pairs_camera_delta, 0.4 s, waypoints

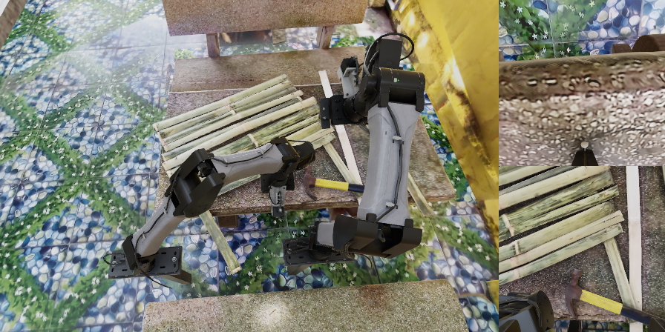R 227 -125 677, -5 0 100, 100 -8 5, 92. L 83 83 903, -1 47 88, -100 1 -2, 1. Camera 856, 0 -46 -89

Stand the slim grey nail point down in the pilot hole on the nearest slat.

R: position x=+0 y=+0 z=+0 | L: position x=+3 y=-12 z=-20 rotation rx=+1.5 ry=+2.5 rz=-1.3 grip=-1
